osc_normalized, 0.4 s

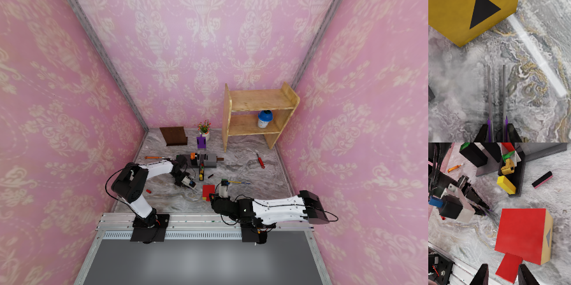R 111 -49 130, 58 56 -59, 19 -80 -57, 29. L 205 113 21, -22 -42 -88, -85 52 -4, 18. Camera -111 -54 898, 62 0 -79, 0 -100 0

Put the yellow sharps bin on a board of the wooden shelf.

[0.069, -0.077, -0.001, -0.076, -0.208, 0.385, -0.05, 0.001, -0.001, -0.001, 0.010, 0.005, -0.005, 0.61]
